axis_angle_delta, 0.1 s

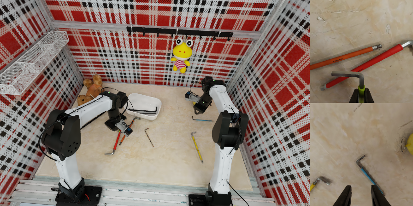R 471 -287 97, 8 8 -99, 82 -58 2, 31. L 315 184 76, -12 0 -99, -82 56 10, 7. Camera -53 -29 802, 63 1 -78, 6 -100 3

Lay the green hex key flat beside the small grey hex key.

right position: -0.8 -3.7 -0.6; rotation: -0.41 0.52 -0.75 8.5; gripper: 3.1
left position: -1.0 -2.3 0.5; rotation: -0.15 -0.43 -0.89 6.6; gripper: 0.0
